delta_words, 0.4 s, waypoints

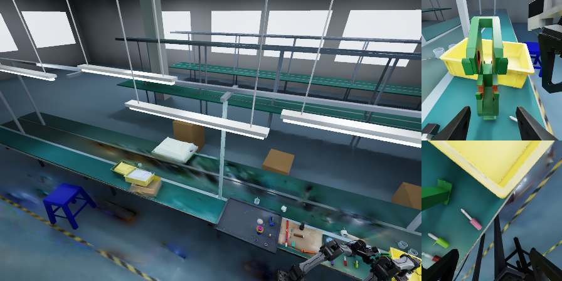R 1325 1620 667, 4 100 1, 16 1 -99, 91. L 1300 1629 804, 92 28 -27, -28 0 -96, 59. Camera 1754, 0 54 84, 100 0 0

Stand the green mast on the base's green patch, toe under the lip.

R right 2 up 2 tipaway 0 open 1 L right 8 up 3 away 1 ccw 1 tipright 2 close 1
